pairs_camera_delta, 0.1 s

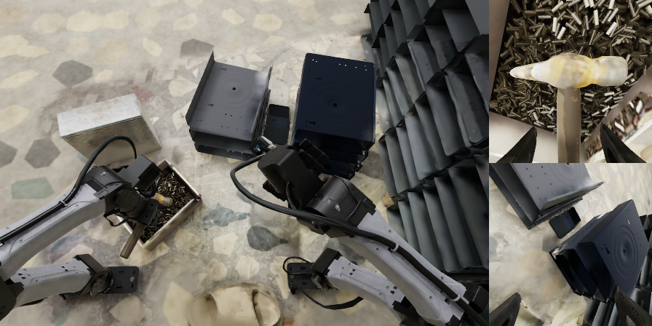R 107 -4 650, 3 -40 92, 62 -71 -32, 92. L -278 146 792, -1 41 91, 96 26 -11, 63. Camera 875, 1 -40 -91

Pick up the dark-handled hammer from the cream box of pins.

R: rotation rx=+0.0 ry=-0.1 rz=+0.1 | L: position x=-2 y=+6 z=+9 rotation rx=-0.6 ry=-0.4 rz=+0.5 grip=-1
